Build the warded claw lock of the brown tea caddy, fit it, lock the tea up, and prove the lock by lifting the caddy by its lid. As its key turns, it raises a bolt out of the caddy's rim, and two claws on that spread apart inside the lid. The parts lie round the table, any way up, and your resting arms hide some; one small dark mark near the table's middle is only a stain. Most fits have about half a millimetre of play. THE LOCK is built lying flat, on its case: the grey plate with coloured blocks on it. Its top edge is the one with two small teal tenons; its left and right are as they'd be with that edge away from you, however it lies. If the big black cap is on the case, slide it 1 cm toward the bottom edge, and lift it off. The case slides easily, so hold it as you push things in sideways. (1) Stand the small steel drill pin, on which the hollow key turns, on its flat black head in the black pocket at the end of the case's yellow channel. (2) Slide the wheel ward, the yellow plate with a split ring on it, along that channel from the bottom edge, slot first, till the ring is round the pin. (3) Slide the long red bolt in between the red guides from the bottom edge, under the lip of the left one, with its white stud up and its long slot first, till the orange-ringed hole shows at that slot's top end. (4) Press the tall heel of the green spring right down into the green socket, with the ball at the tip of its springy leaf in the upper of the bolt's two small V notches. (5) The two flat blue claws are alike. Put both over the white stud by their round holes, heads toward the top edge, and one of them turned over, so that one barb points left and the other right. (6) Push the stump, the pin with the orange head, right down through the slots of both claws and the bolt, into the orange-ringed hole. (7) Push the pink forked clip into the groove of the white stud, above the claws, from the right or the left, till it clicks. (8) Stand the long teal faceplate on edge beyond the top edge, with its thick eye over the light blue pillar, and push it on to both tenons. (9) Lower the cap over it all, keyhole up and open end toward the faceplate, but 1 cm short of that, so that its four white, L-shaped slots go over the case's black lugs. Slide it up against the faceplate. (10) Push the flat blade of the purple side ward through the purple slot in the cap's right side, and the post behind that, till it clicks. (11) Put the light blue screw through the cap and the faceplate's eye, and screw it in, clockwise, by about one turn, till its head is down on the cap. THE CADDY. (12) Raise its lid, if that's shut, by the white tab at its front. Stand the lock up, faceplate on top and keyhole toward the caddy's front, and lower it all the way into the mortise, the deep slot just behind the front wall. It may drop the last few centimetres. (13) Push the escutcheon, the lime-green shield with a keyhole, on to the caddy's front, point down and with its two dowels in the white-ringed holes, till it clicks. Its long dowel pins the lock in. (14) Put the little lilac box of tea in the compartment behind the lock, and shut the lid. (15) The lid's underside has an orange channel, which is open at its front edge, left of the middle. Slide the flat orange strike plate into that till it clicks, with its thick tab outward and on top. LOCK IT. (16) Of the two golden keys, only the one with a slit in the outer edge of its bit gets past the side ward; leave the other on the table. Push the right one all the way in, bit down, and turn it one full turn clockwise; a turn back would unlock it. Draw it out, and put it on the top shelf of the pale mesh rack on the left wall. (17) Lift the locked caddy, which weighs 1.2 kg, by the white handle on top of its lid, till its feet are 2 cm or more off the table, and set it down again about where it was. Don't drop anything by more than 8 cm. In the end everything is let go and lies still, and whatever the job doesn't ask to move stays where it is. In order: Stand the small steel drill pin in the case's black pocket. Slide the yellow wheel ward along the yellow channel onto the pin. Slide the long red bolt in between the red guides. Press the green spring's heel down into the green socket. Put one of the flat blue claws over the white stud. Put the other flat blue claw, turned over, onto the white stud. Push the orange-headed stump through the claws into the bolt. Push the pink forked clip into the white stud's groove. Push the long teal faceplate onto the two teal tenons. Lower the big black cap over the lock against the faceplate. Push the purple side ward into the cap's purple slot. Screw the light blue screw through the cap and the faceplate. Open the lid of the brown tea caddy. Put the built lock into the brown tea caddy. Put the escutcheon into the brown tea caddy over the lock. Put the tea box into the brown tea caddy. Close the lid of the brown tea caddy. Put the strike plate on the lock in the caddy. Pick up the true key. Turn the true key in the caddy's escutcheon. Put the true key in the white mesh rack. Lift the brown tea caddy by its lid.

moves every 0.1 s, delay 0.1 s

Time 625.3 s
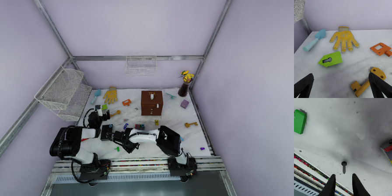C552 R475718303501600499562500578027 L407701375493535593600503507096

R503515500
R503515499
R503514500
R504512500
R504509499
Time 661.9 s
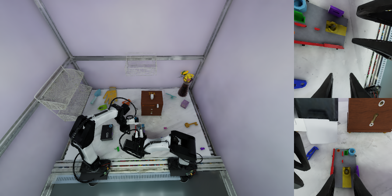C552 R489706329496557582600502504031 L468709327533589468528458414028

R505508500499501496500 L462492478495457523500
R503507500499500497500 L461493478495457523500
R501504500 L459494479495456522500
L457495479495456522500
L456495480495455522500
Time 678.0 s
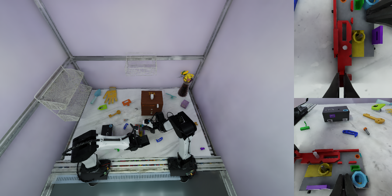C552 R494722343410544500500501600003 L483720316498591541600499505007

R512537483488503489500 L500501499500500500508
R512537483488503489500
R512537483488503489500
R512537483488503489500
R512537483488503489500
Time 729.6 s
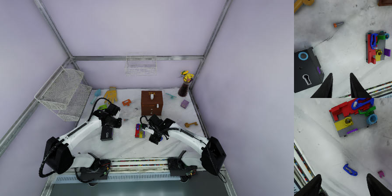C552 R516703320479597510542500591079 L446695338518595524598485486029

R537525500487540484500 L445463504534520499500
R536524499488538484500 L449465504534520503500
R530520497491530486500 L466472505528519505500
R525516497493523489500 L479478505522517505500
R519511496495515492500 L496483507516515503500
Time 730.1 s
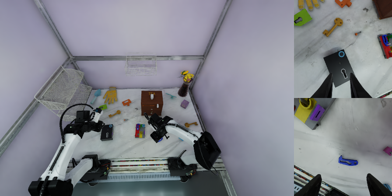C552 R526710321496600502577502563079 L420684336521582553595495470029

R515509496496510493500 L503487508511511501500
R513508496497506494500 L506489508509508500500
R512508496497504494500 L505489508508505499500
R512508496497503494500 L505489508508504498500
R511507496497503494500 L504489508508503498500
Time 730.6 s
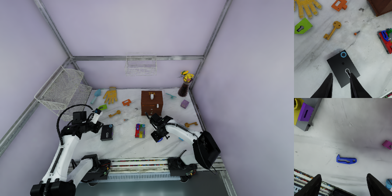C552 R527710321497600501581501558079 L420684336524581554592498462029

R510506497497502495500 L503490507507502498500
R507504498499501497500 L501493505505501499500
R504502499 L501497503
hold
hold
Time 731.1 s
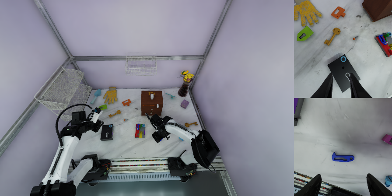C552 R530712320503600499583499556079 L421681338526577558591499459029

R498498501
R498498501
R498499501
R498499501
R498499501
R499499501
R499499501
R499499501
R499499501
hold
R499499501
R499499501
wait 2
R498509501
R498518500
R499518499
R500521499
R500521500500500500500
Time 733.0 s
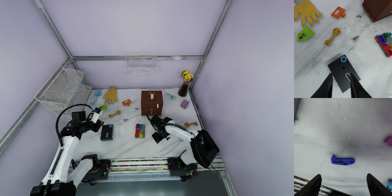C552 R530715321502600500583498556079 L421681338526577559591499460029

R500523499
R500519498
R500516499
R500515499
R501516498
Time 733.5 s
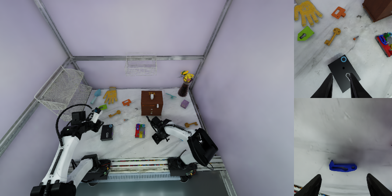C552 R530720321501600501583499556079 L421681338526577559592500460029

R501516498
R501515498
R501515498
R502512497
R503510496
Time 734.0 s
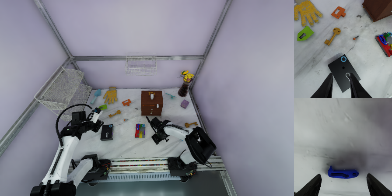C552 R529723321501600501583499556079 L421681338526577558592499460029

R503508496498500499494
R503507496498500498494
R503507496498500498488
R503507496498500498488
R503506496498500499488
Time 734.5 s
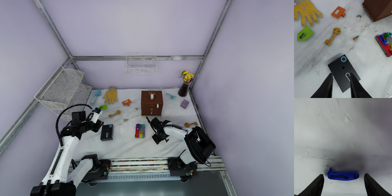C552 R529724321501600501583499556067 L421681338526577558592499460029

R502504497499500499488
R501502499500500500488
R500501500500500500488
R500501500500500500494
R500501500500500500494
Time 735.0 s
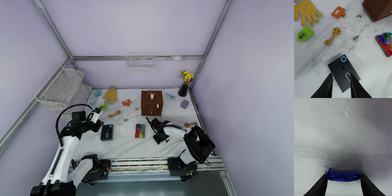C552 R530725320502600500583498556057 L421681338526577558592499460029

R500501500500500500494
R500501500500500500504
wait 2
R500497499 L505498500503502497513
R500493499 L511496499506505495513
R499475499500501501500 L526491498513513489508
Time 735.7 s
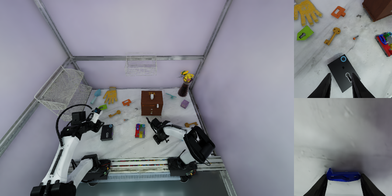C552 R530725320502600500583498556057 L421682337527577558591499459038

R498457500500502503500 L539484499520519484500
R488447504504509514500 L548479499524525480500
R480446507507516524500 L551474500527528479500
R477455503506520531500 L552471501527531479500
R474460502504522535500 L552468500528533479500
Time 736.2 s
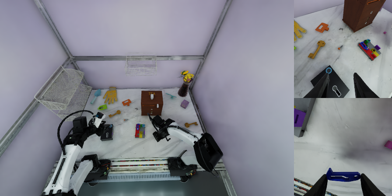C552 R527712322489599508587506550058 L434681334552557563580491441042

R471464501501520538500 L552466499528534480500
R466462505502519541500 L551466497528535480500
R462457509502516544500 L550466495528535482500
R459453511502514547500 L548466494528535482500
R457448512502510549500 L547464493529536484500
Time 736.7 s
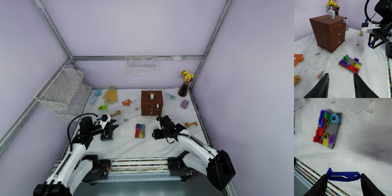C552 R518702323448583519584547525058 L455675333587524543545495411042

R456444513502506550500 L545463491529536485500
R455438513502501551500 L545464490530536486500
R455432514503498551500 L544464488530535487500
R453426512504492551500 L540465491526525490500
R453422511505487551500 L534467495522515492500
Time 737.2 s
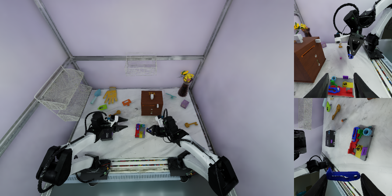C552 R504691326414546521550586514058 L473671330600505504504510401042

R455420509507482547500 L523474497516507494500
R458416506510479545500 L515483501510502496500
R467421501513480537500 L508489505506499498500
R476427497515482529500 L504490507505499498500
R486435495516487521500 L503491507504499499500
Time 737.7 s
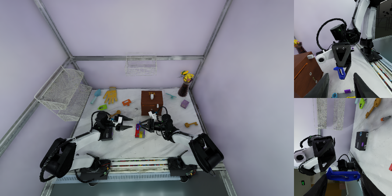C552 R491680331401511508512599511058 L479667328600501497497520402042

R493448494515492515500 L502491506504499499500
R497464493511494510500 L502492506504499499500
R498474495508496507500 L502493505503499499500
R498478497507497505500 L502495505
R498481498507498504500 L501498503
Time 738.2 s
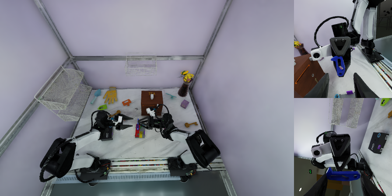C552 R489670331400498501498598518057 L479665329600501498498523403042

R498483498506498503500
R499487498505499503500
R500492499503499502500
R500495499
R500497500
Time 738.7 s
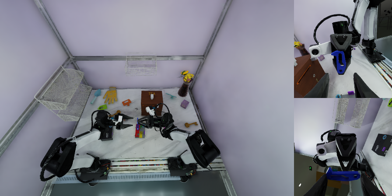C552 R488666330400494499494597523057 L479665329600500499499523403042

hold
hold
hold
L506500500500500501500
L511501500500499502500
L512501501499499503500
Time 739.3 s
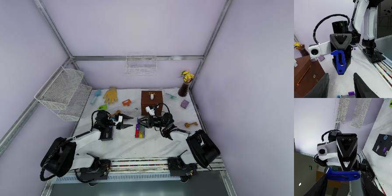C552 R488665330400494498494597523057 L480664329600500498498525403042

L510503503498498503500
L508504503497498502500
L508504502497498502500
L508504502497499502500
L507502503497499501500
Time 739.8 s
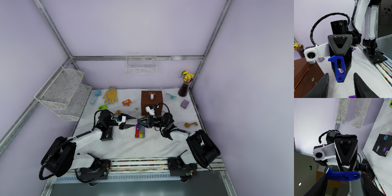C552 R488665330400494498494597524057 L485664329600502498498525403042

L507502503
L505503502
L503501501
L501498501499499500494
L500498501499499500494
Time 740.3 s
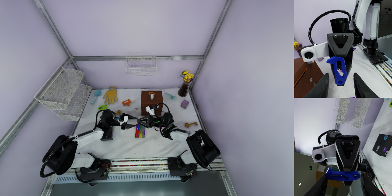C552 R488665330400494498494597524057 L487666329600503499498524403041

L500498501499499500488
L500498500499500500488
L499498500499500500488
L499498499499500500488
L499499499499500500488
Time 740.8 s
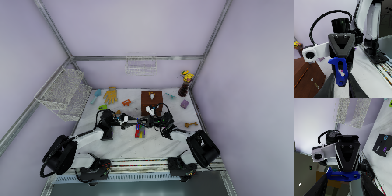C552 R488665330400494499494597524057 L487665330600503499499524403022

L499500500499500500489
L499499500500500500494
L499500500500500500494
L500500499500500500494
L500499499500500500504
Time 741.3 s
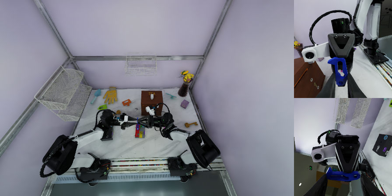C552 R488665330400494499494597523057 L487665330600503499499523403020

hold
hold
hold
hold
R501501500501500500514
R500501499501500500511
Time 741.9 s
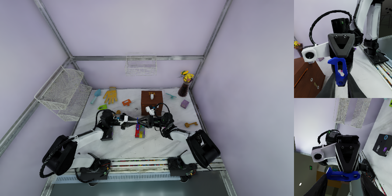C552 R488665330400494498494597523059 L487665330600503500499523403020

R501501500501500500507
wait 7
L499501500
hold
L499506502492497503500
L499510504484494506500
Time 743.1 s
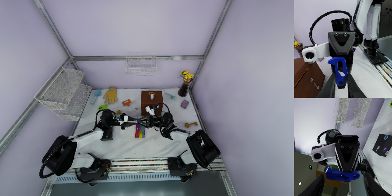C552 R488665330400494498493597524069 L487665329600503500499522403020

R505502500 L499516506473490510500
R510502501499501499500 L499520508466487512500
R529503500 L499526510461484515500
R546503499 L499529510459482517500
R543515494512504495500 L498529510459481519500
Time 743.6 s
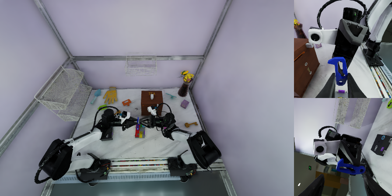C552 R496666332400494502495597524069 L487671333598518511513487402020

R529526488523506491500 L497529509459480520500
R513534482532505485494 L496531509460479522500
R508542485535506481494 L495534508461478523500
R507547490536505477488 L494538507462477525500
R508552493535505473488 L493542507462476527500
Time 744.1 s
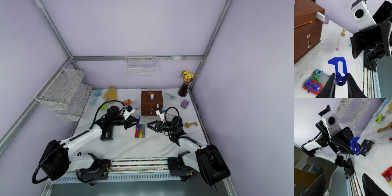C552 R504674326400505509509579560059 L488677337587546518541454421020

R508554493534502470488 L491543506465475529500
R508555491533499468488 L490541506467474531500
R509553490531494467490 L488540505470474533500
R509549490531491467494 L487540505472474534500
R510543491531486467500 L485541503475473536500
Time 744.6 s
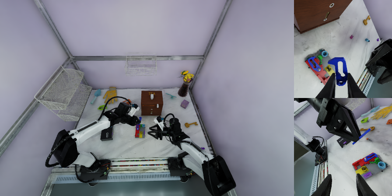C552 R507689323406529515527544586041 L489687341563575517572449453020

R510540490531483468500 L483541502477473538500
R510537490528480470500 L481540501481474541500
R510537489524478471500 L479539500484474543500
R509530491517482476500 L476543498488479537500
R508522492512486482500 L474546495490483532500
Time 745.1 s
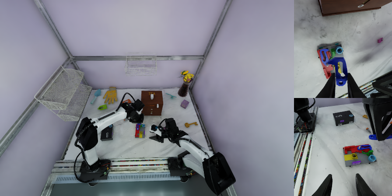C552 R509701321417555511514500599040 L491699346524597510596477486020

R507513494507491488500 L473542492493488523500
R505508495502495493500 L481533494496492515500
R502504497499498495500 L486521496498495509500
R501502497498499497500 L489518495498497506500
R501501498497500497500 L490516495497498506500
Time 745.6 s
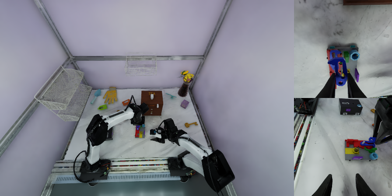C552 R511705319422562510503488599040 L487710346505600506600495498020

R501501498496500498500 L490515495497499506500
R500501498496500498500 L491513495497499506500
R500502497497500499500 L491513495497499506500
R500501497 L491513495497499506500
L491513495497499506500
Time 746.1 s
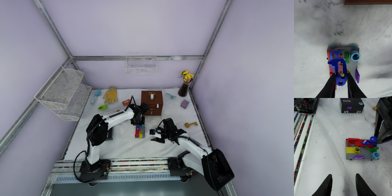C552 R511705319424564508502490599040 L487711346505600507600495498020

L491512495497499505500
L492508494498499504500
L494504495498500503500
L496501497
L499500498
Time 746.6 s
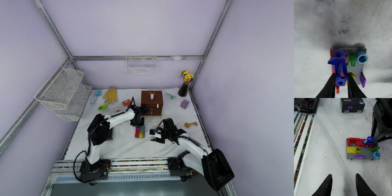C552 R511706319424564508502491600040 L485714345500600504600500499020

hold
hold
hold
hold
hold
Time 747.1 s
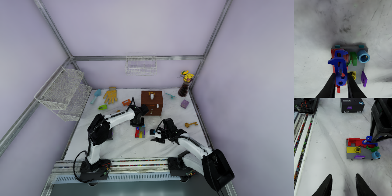C552 R511705319424564508503491600040 L484714345499600504600501499020

hold
L501499501
L500500500
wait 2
L499501500
L499503500
L499504500
L500504500
L501503502
L502504502
L502504502
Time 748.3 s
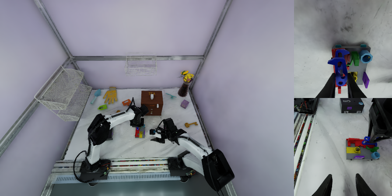C552 R511705319423564508503490600040 L484715344499600503600501499020

L501505502
L501505502
L501506501
L501507501
L501509501501499499500
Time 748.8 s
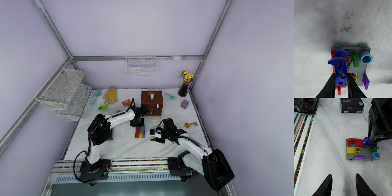C552 R511705319423564508503490600040 L484716344499600503600501499020

L501510502
L501511502502498499500
L501509501
L500509501
L500508501501497499500
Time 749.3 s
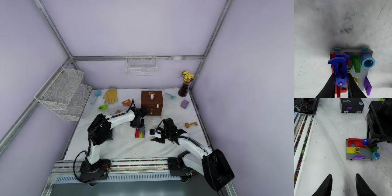C552 R511705319423564508503490600040 L484719344500600505600500499020

L500508500500497500500
L500507500
L500506500
L500504500
L500504500
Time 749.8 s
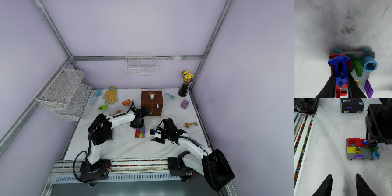C552 R511705319423564508503491600040 L484720344500600505600500501020

L500503500
L500503500
L500503500
L500503500
L500503500
L499503500
L499501499
L499498499
hold
hold
hold
hold
hold
hold
hold
hold
L499498499
L500498499
L500498499
L500498499
L499498499
L499498499
L500498499
L500498499
L500498499
L500498500
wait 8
